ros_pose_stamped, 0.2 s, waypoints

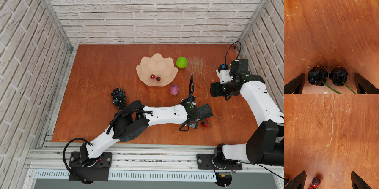R 315 -322 135, 40 3 -92, 8 -100 0, 70. L 215 -162 23, 40 -12 -91, -33 -94 -2, 79. Camera -131 34 862, 50 3 -86, 2 -100 -2
right_pose: {position: {x: 0.3148, y: -0.3218, z: 0.1350}, orientation: {x: -0.978, y: -0.041, z: -0.206, w: 0.008}}
right_gripper: {position: 0.0704}
left_pose: {position: {x: 0.2145, y: -0.1618, z: 0.0234}, orientation: {x: 0.963, y: -0.166, z: 0.211, w: 0.024}}
left_gripper: {position: 0.0790}

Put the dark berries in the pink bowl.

right_gripper: {position: 0.0700}
left_pose: {position: {x: 0.2161, y: -0.1616, z: 0.0174}, orientation: {x: 0.963, y: -0.175, z: 0.205, w: 0.027}}
left_gripper: {position: 0.0722}
